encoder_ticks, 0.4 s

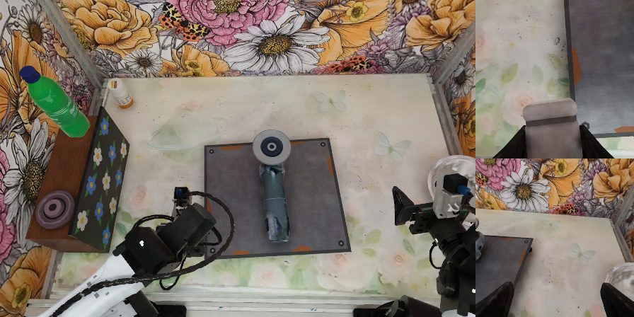R joints -20 33 31 -20 -28 -10, 265 -319 224, 93 15 -34, 16 -99 -1, 93. L joints -45 59 49 -61 -19 -42, 187 193 137, 44 1 -90, 0 -100 -1, 48. Camera -2 34 910, 44 5 -89, 2 -100 -5
1818,2428,2397,1824,1727,1934,93,1532,2717,2605,1352,1834,1566,48

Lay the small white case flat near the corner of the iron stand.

1818,2428,2397,1824,1727,1934,93,1360,2822,2619,1375,1742,1348,4
